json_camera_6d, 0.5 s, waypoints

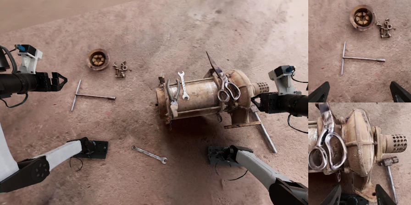R 413 -14 491, -1 -16 99, 100 -9 0, 56. L -404 -91 509, 4 -24 97, 100 4 -3, 95. Camera 774, -2 -25 -97
{"right": {"position": [0.413, -0.014, 0.491], "rotation": [-0.085, -0.984, -0.157, 0.996, -0.085, -0.004], "gripper": 0.056}, "left": {"position": [-0.404, -0.091, 0.509], "rotation": [0.031, -0.969, -0.245, 0.999, 0.039, -0.030], "gripper": 0.095}}

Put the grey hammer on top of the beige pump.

{"right": {"position": [0.481, 0.010, 0.525], "rotation": [-0.193, -0.971, -0.142, 0.976, -0.204, 0.070], "gripper": 0.056}, "left": {"position": [-0.404, -0.090, 0.509], "rotation": [0.031, -0.969, -0.245, 0.999, 0.040, -0.030], "gripper": 0.095}}
